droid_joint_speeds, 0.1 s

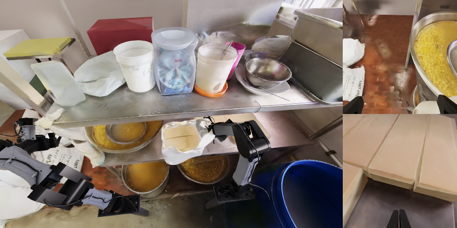R joints 12 106 54 -27 58 73, 344 -377 50, 27 -80 -54, -93 -36 5, 3. L joints 64 90 96 -61 50 47, 274 583 307, 84 -1 -54, 0 -100 2, 92. Camera -101 26 827, 65 -4 -76, -9 -100 -2

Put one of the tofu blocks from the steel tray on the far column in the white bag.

[-0.33, -0.03, -0.23, 0.62, -0.11, -0.53, 0.96, 0.00, 0.00, 0.00, 0.00, 0.00, 0.00, 0.00]
